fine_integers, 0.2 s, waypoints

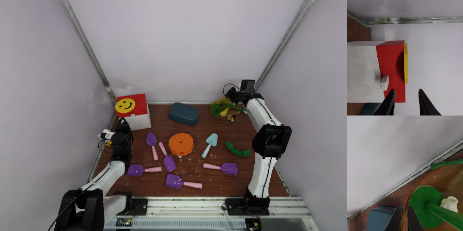R 626 -315 214, 79 15 -60, -32 -73 -61, 7. L 381 352 236, 96 29 0, 0 -1 100, 36. Camera -49 63 800, 64 1 -77, 0 -100 -1
62631,-31504,21410,-23275,8089,-10705,658,38051,35235,23646,10621,14178,14278,3606

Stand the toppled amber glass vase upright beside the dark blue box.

62970,-30384,24677,-23074,7589,-11526,0,38063,35228,23620,10608,14186,14260,3628
